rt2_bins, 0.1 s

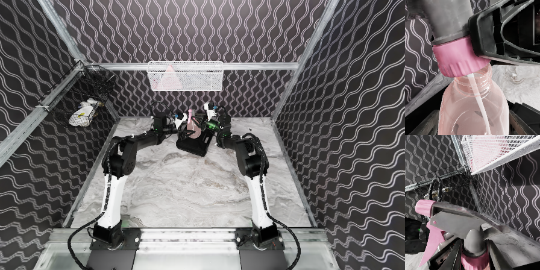R 547 -13 214, 40 90 17, 88 -33 -34, 30. L 540 4 135, 30 -94 -17, -95 -30 -2, 78. Camera -56 -62 799, 63 0 -78, 0 -100 0

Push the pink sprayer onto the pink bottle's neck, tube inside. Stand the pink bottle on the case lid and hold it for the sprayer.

0 128 128 128 128 128 128 223 128 128 128 128 128 128 105
